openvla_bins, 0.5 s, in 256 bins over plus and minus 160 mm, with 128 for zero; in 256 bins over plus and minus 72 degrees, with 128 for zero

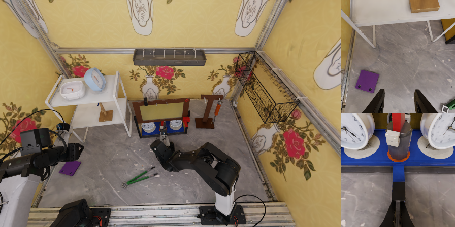R -39 180 856, -12 -22 97, 99 -9 10, 5. L -418 155 633, -2 4 100, 100 -3 2, 44. Camera 801, 1 -65 -76

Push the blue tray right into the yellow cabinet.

130 131 125 127 129 127 10 128 128 128 128 128 128 122
